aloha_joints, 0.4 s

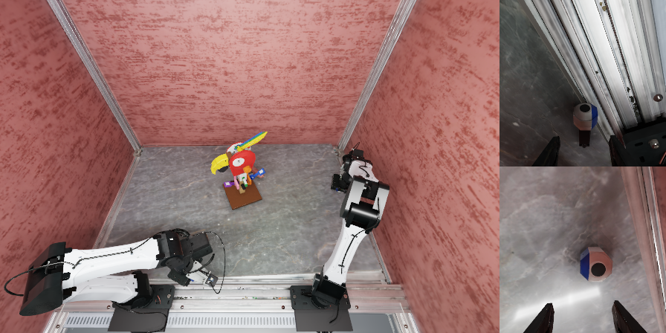R joints -23 125 96 -50 -2 -5, 431 -479 47, 20 -7 -98, -28 -96 1, 49. L joints -64 69 40 -59 2 50, 66 145 67, -2 -3 -100, -90 43 0, 44. Camera -124 -60 889, 64 0 -77, 0 -100 0
[-1.124, 1.203, 0.690, -1.031, 0.027, 0.868, 0.49, -0.406, 2.182, 1.683, -0.865, -0.037, -0.095, 0.54]

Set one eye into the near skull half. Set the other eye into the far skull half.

[-1.124, 1.203, 0.690, -1.031, 0.027, 0.868, 0.49, -0.433, 2.234, 1.805, -0.895, -0.056, -0.072, 0.54]
